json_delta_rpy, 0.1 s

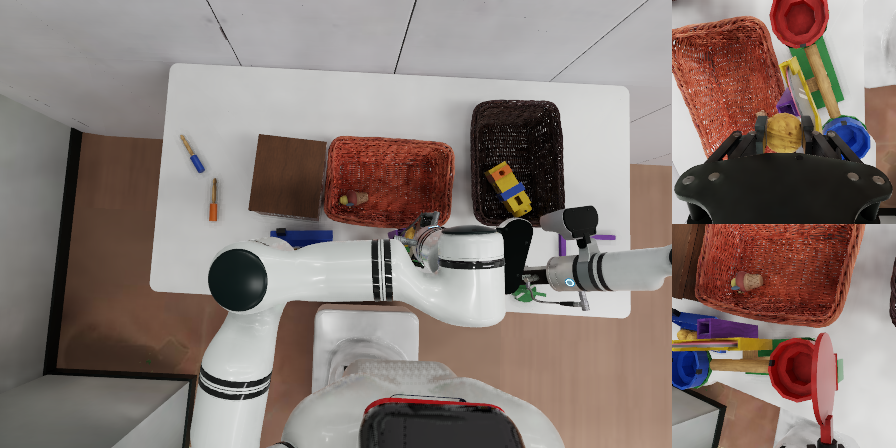R 243 -181 204, -12 49 -86, 20 -84 -51, 16. L 311 -24 279, 13 -5 -99, -97 19 -14, 27. Camera 275 115 955, 8 1 -100, 5 -100 -1

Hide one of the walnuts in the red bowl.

{"right": {"grip": 0.00}, "left": {"position": {"x": -3.5, "y": -13.6, "z": -5.2}, "rotation": {"roll": -1.9, "pitch": 1.1, "yaw": 1.1}, "grip": 0.00}}
